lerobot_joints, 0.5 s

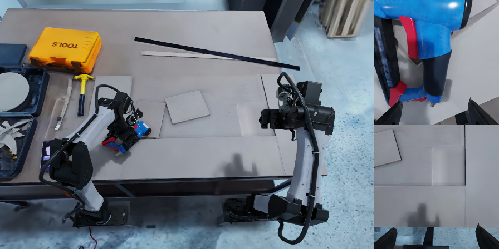R joints -14 78 98 -84 -7 -12, 278 -359 310, 46 1 -89, -1 -100 -1, 92. L joints -14 105 81 -69 1 25, 316 229 98, -3 0 -100, -63 -78 3, 79. Camera -88 -24 985, 46 -3 -89, -3 -100 1
{"right_j1.pos": -14.1, "right_j2.pos": 78.4, "right_j3.pos": 98.5, "right_j4.pos": -84.0, "right_j5.pos": -6.6, "right_j6.pos": -11.7, "right_grip.pos": 100, "left_j1.pos": -14.2, "left_j2.pos": 104.7, "left_j3.pos": 81.3, "left_j4.pos": -69.0, "left_j5.pos": 1.2, "left_j6.pos": 25.1, "left_grip.pos": 86}

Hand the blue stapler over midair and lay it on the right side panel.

{"right_j1.pos": -14.1, "right_j2.pos": 78.4, "right_j3.pos": 98.5, "right_j4.pos": -84.0, "right_j5.pos": -6.6, "right_j6.pos": -11.7, "right_grip.pos": 100, "left_j1.pos": -15.2, "left_j2.pos": 106.3, "left_j3.pos": 83.3, "left_j4.pos": -68.7, "left_j5.pos": 0.7, "left_j6.pos": 26.5, "left_grip.pos": 85}
